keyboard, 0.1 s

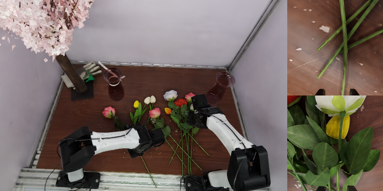R 283 866 378, 9 95 30, 95 0 -30, 21. L -22 898 236, -11 99 10, 86 5 52, 29. Camera 959, 1 85 53, 100 -1 0

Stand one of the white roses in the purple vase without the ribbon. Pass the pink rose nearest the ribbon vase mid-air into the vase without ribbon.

R> d1 f9 w3 x1 L> a1 f9 w1
